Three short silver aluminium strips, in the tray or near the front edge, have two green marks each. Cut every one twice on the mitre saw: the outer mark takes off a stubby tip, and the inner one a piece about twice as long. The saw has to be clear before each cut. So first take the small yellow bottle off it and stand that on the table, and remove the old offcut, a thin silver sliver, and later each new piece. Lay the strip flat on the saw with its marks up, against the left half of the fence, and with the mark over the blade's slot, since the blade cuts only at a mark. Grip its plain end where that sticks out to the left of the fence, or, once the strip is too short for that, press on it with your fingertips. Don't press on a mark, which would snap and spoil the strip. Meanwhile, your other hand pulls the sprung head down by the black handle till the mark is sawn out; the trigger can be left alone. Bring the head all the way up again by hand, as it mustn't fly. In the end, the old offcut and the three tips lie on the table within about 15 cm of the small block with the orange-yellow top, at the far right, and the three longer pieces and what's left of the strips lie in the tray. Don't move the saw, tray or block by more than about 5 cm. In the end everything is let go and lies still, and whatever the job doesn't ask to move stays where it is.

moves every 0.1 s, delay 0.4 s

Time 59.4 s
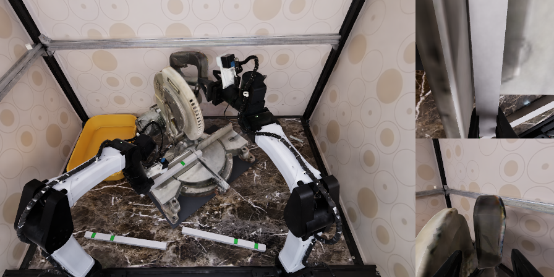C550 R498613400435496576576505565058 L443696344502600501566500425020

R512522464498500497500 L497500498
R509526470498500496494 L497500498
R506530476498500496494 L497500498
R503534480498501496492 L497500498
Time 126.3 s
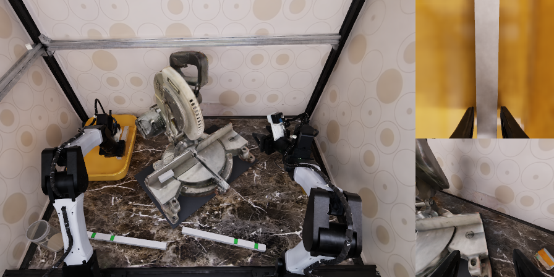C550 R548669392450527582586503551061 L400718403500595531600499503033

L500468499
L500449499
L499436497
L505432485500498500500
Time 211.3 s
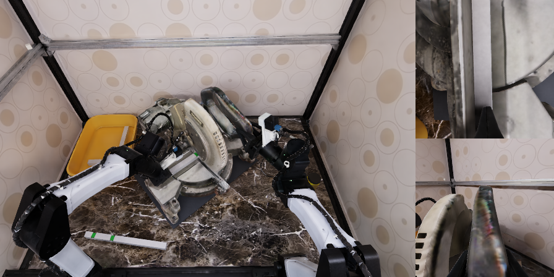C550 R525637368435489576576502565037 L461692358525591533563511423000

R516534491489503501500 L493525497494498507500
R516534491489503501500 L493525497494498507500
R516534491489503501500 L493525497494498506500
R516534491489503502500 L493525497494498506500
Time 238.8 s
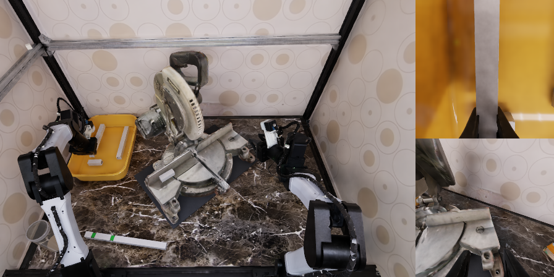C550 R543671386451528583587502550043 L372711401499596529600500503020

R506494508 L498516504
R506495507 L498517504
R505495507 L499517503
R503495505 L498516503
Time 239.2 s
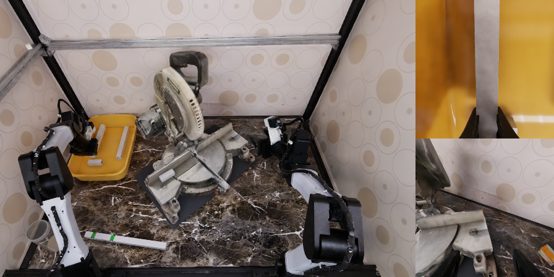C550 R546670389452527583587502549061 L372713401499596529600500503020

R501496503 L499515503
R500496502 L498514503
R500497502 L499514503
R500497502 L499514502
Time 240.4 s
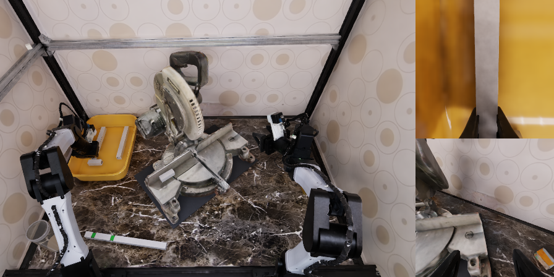C550 R548668392451527583586502551061 L371718402499595530600500504020

L501499500500501500515
L500499500500501500515
L500499500500501500513
hold
hold
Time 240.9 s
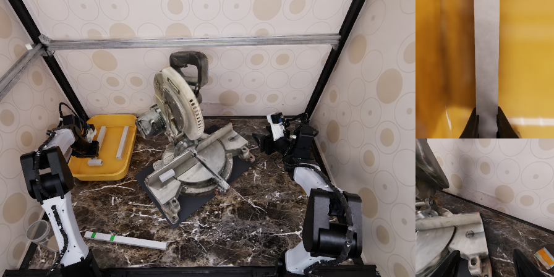C550 R548669391451528582586503551061 L371717402499595531600500504020

hold
L500481499
L500464499
L500442499
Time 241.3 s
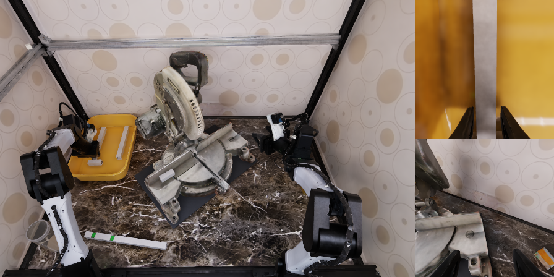C550 R548669391451528582586503551061 L371717402500595531600499503034

L500427498
L514428487499497500500
L528435476498494499500
L539455467497492499500
L545466468498491500500
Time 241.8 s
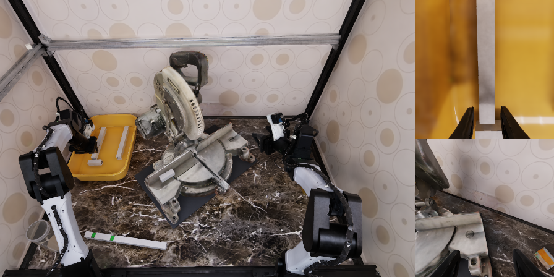C550 R548669391451528582586503551061 L371709404499595531600500502034

L544476470499489500500
L526484480500490501500
L521484483501488502500
L523482484503488502500
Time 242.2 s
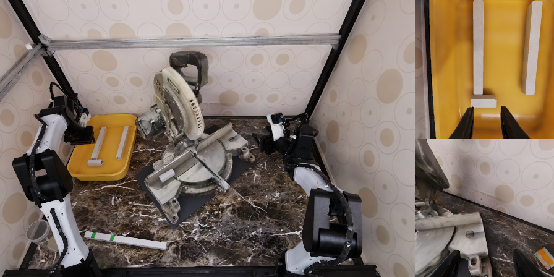C550 R548669391451528582586503551061 L378691400499595532600499505034

L529480479503487502500
L524478485504490502500
L525477486505490503540
L524480484504488503540
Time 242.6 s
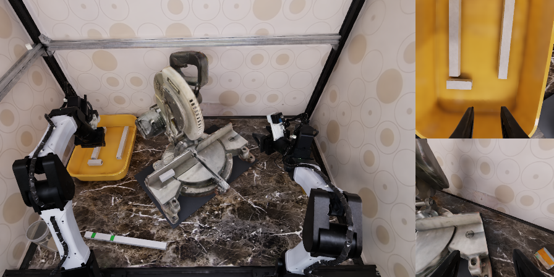C550 R548669391451528582586503551061 L390689394499596529599498511034

L528483478503487503530
L521483484503489502510
L522483482503489502505
L523485480502487502500
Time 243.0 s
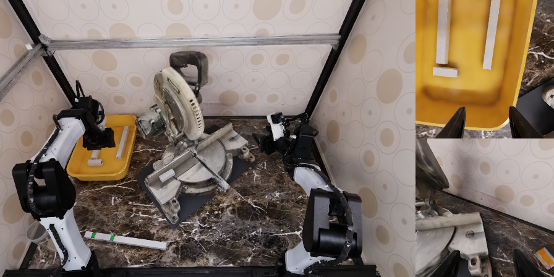C550 R548669391451528582586503551061 L400685389497595530598498518063

L528487474501486503500
L521487479501489503500
L521488478502488503500
L521489476502487503500
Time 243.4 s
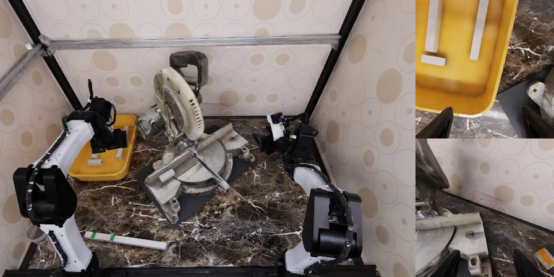C550 R548669391451528582586503551061 L410682385494595532597498524082

L525490473502485503500
L519490478502489503500
L518491478502488503500
L518493477501487503500
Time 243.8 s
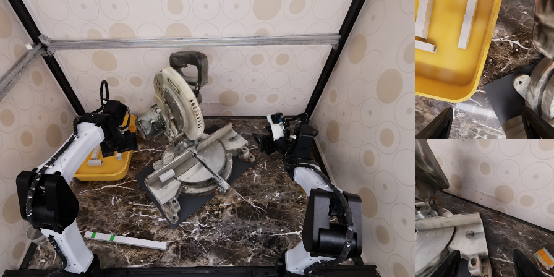C550 R548668391451527582586502551061 L421680380492595532595498531082

L524494473501485504500
L518494477502489504500
L517494478502488504500
L517494479502486504500
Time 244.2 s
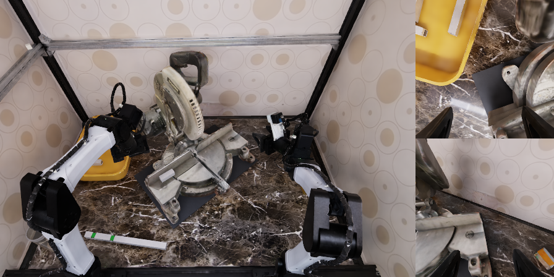C550 R548668391451527582586502551061 L431679375490594532593498537082

L522495476502485504500
L517495481502488504500
L517497484502488504500
L518499484502487505500
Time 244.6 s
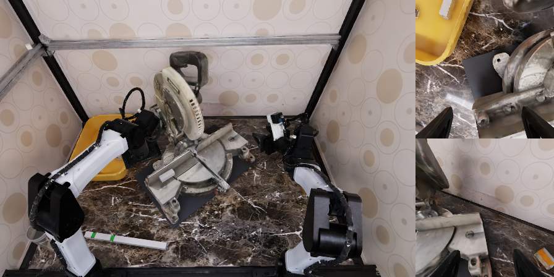C550 R548668391451527582586502551061 L442680369487594531590498544082

L522500483502487505500
L518499484502489505500
L512498486502489505500
L507498489502489505500
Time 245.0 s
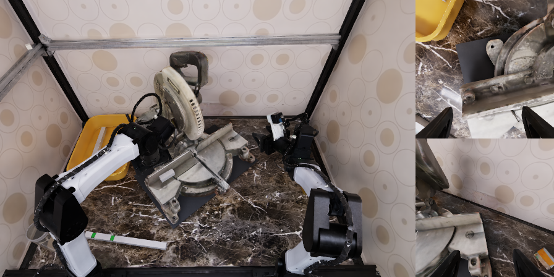C550 R548668391451527582586502551061 L451679363485594530586497550082

L506497491502490506500
L505498490502492506500
L503498491502493506500
L499498493502494506500
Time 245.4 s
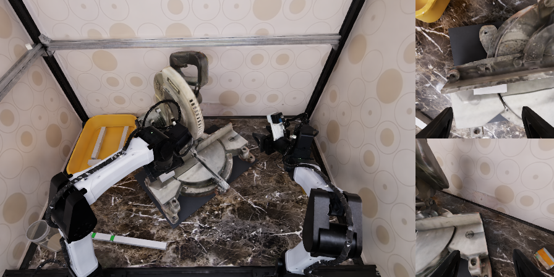C550 R548668391451527583586502551061 L461680359484594530583497556082

L498497495502494506500
L498497495502495506500
L499497495502496506500
L498498495502496506500
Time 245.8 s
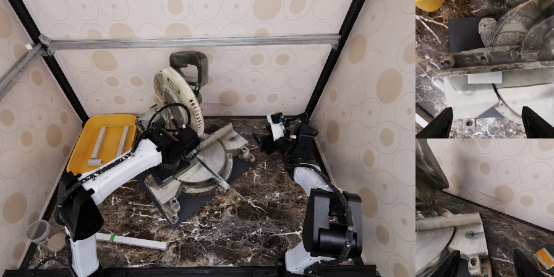C550 R548668392451527583586502551061 L466680357482594529579497561082

L496498497502497506500
L493498498502497506500
L491497499502498506500
L491496499502498506500
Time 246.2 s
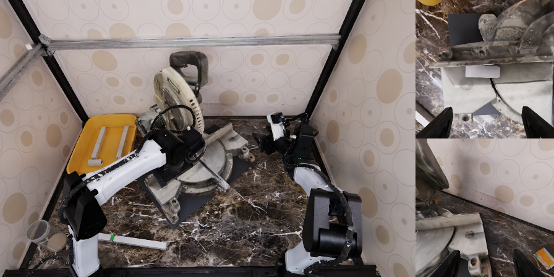C550 R548668392451527583586502551061 L468680355481594529578496563082

L491496499501498506500
L491496499501498506500
L493497500501499505500
L495499499501500504500
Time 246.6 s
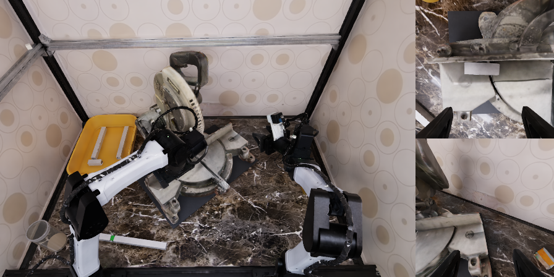C550 R548668392451527583586502551061 L469680355481594529577496564082

L497500499
hold
hold
hold
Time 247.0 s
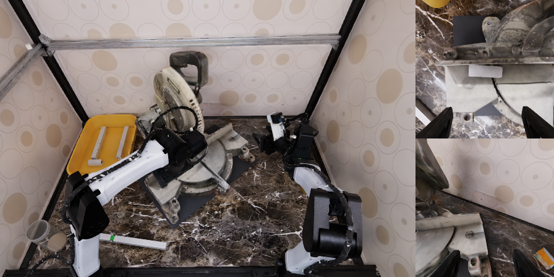C550 R548668392451527583586502551061 L467679355477593529576498565082

hold
L495513508500502500500
L490523515500503500500
L489528518500505500500
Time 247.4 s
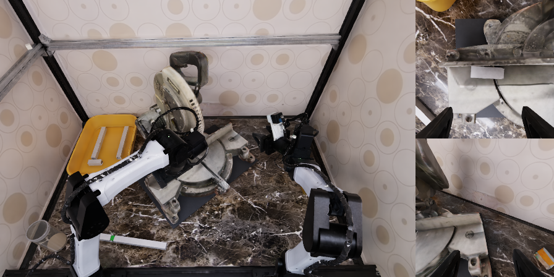C550 R548668392451527583586502551061 L467679355475592530576499565082

L490524520501504498500
L496518519503505496500
L500515515503505496500
L501511513503504496500
L502504510503503496500
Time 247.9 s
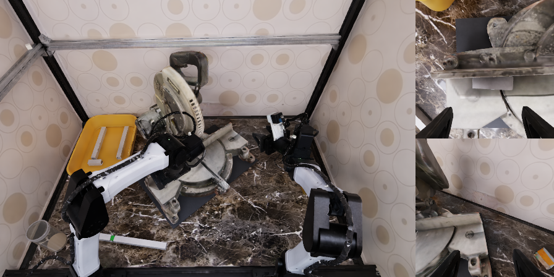C550 R548668392451527583586502551061 L463687357473592528577504564082

L501504508502502496500
L501505506501502497500
L500507505501502497500
L500507504
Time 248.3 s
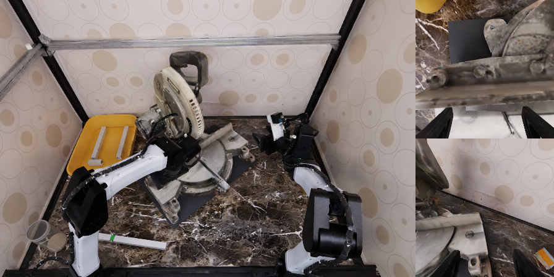C550 R548668392451527583586502551061 L462693360474592529579503561082

L500508504
L501504504
L501501504
L501500503
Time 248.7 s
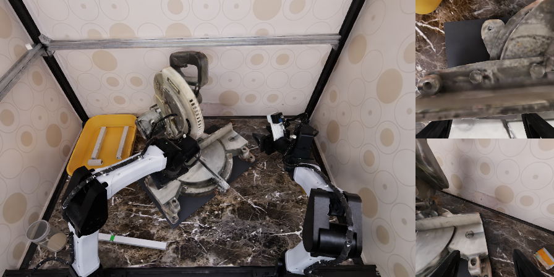C550 R548668392451527583586502551061 L462695361475592530580502560082

hold
hold
hold
L502497499
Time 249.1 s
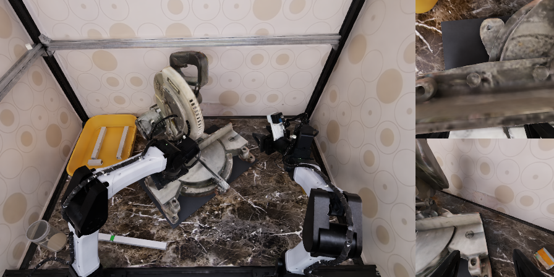C550 R548668392451527583586502551061 L462696361475592531580501560082

L501496498
L501496498500500499460
L500496498500500500460
L500496499500500500460
